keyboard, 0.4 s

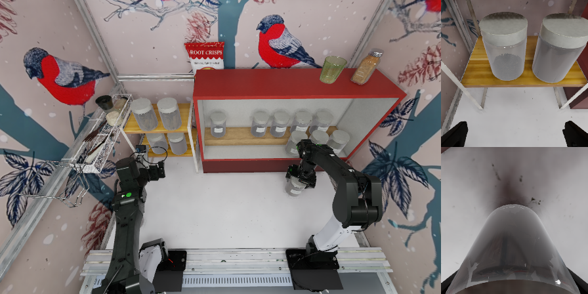R 371 783 432, 1 100 0, 90 -1 -44, 80. L -292 626 443, -1 44 90, 100 0 1, 92. Camera 883, 0 76 65, 100 0 0

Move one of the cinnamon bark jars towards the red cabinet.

R> a5 f10 s3 k1 e2 x6
